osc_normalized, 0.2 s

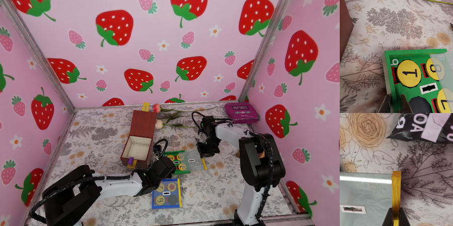R 329 -221 31, 0 19 -98, 11 -98 -19, 8. L 294 -21 45, 70 -26 -66, -13 -96 24, 13. Camera -75 -23 810, 68 -5 -73, -7 -100 0

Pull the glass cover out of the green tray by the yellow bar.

[-0.004, 0.174, 0.047, 0.123, 0.000, 0.011, 1.00, 0.001, 0.002, 0.003, 0.000, 0.000, 0.000, 0.76]
